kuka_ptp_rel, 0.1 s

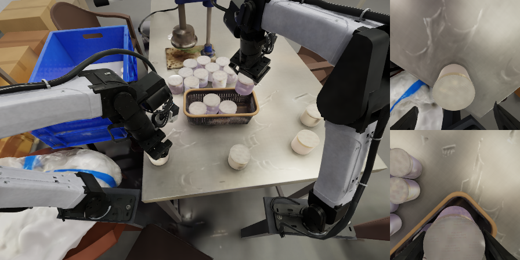R joints 28 118 112 -74 18 67, 408 -137 160, 29 -18 -94, -64 -77 -5, 66. L joints -42 74 51 -60 0 -2, 168 153 98, 10 -8 -99, -64 -77 0, 91. Camera -80 -1 562, 55 6 -83, 6 -100 -3

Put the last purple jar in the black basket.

R: PTP_REL {A1 0.21, A2 0.07, A3 -0.47, A4 0.30, A5 0.23, A6 0.05}
R: GRIP(56.1)
L: GRIP(91.8)
